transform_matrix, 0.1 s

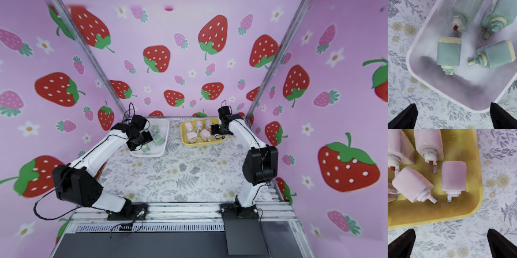R 436 -244 168, 40 -1 -92, -2 -100 0, 89. L 348 268 177, 32 17 -93, 53 -85 2, 89. Camera -53 -57 801, 64 0 -77, -1 -100 0
right matrix: 0.915 -0.022 0.403 0.436 -0.019 -1.000 -0.011 -0.244 0.403 0.002 -0.915 0.168; gripper: 0.089
left matrix: 0.783 0.534 0.318 0.348 0.505 -0.845 0.175 0.268 0.363 0.024 -0.932 0.177; gripper: 0.089

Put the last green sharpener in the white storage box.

right matrix: 0.915 -0.021 0.404 0.436 -0.018 -1.000 -0.010 -0.244 0.404 0.002 -0.915 0.168; gripper: 0.090
left matrix: 0.798 0.535 0.279 0.338 0.502 -0.845 0.184 0.269 0.334 -0.007 -0.943 0.169; gripper: 0.090
